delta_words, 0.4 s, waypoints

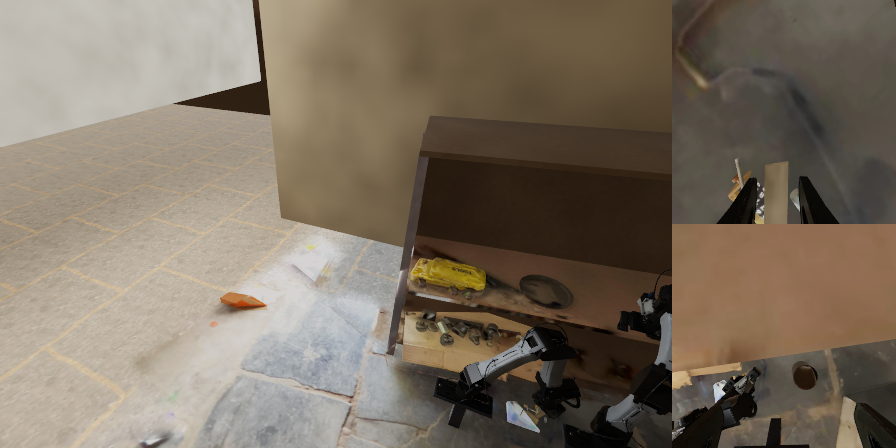R 1045 927 783, 20 88 43, 91 0 -42, 92. L 879 1382 763, 37 91 16, 40 0 -92, 31. Camera 1417, 0 53 85, 100 0 0

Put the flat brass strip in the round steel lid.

R right 0 L right 5 down 8 away 4 tipaway 0 close 2
